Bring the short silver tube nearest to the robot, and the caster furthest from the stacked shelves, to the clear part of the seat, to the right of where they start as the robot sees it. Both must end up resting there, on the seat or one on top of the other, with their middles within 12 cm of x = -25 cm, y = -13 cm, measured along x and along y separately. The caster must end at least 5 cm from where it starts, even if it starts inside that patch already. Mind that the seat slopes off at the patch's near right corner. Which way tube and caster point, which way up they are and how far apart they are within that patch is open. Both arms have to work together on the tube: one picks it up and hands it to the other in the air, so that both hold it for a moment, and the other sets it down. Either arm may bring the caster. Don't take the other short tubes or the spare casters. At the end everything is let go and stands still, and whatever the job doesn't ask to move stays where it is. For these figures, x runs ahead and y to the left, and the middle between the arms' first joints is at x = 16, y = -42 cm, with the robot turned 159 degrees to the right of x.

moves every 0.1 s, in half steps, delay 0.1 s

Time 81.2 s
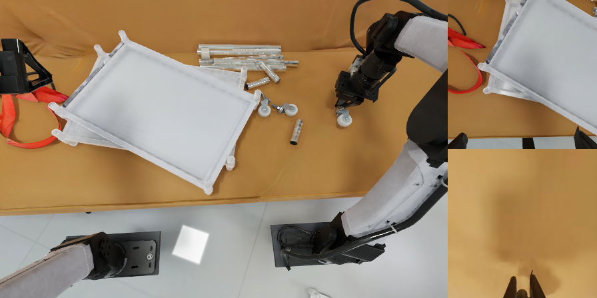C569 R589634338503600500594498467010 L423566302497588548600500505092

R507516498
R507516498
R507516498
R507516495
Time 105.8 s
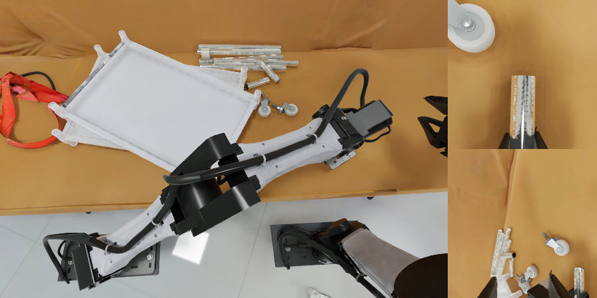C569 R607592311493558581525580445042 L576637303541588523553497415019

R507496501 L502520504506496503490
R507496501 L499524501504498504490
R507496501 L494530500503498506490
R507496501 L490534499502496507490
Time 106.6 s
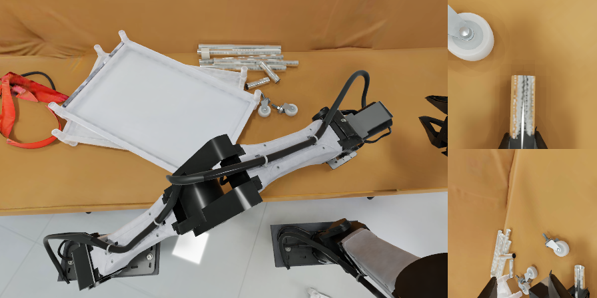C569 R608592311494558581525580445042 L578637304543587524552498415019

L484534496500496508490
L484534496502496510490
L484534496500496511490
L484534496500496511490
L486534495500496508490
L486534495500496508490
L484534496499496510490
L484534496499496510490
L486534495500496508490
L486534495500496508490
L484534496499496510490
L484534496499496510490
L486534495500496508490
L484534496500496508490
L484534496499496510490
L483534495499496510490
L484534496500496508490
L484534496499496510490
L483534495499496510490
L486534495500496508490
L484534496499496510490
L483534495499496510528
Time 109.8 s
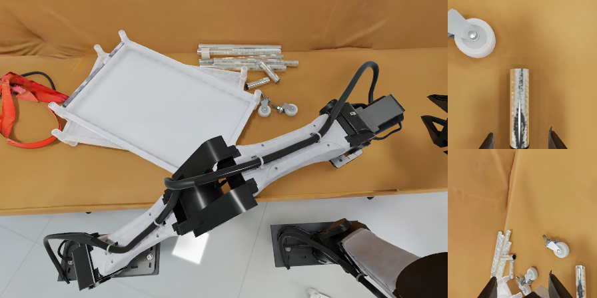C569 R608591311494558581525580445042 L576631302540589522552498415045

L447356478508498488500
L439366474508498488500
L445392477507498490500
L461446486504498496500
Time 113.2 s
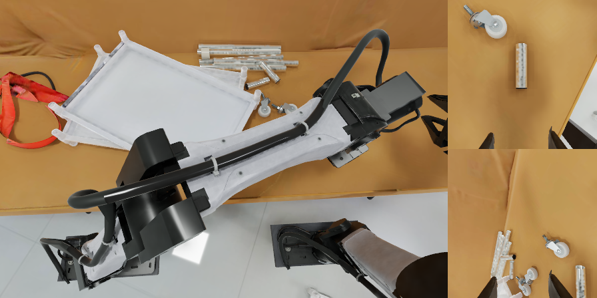C569 R608591311494558581525580445042 L565612297542588523551498414045

L494480503
L497488503
L496496502
hold
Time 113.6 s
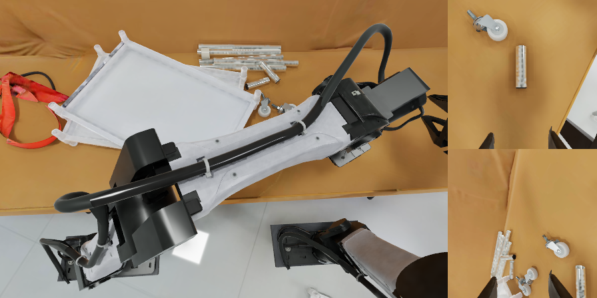C569 R608591311494558581525580445042 L565609297543587524551498414045

hold
hold
hold
hold
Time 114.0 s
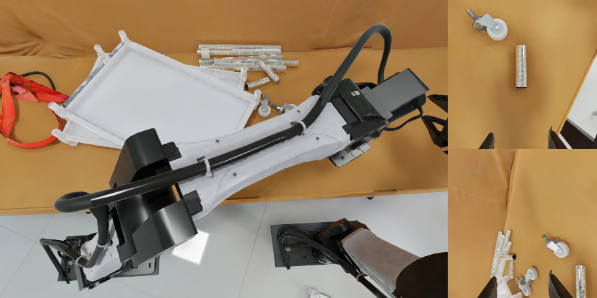C569 R608591311494558581525580445042 L565610297543587524551498414045

done
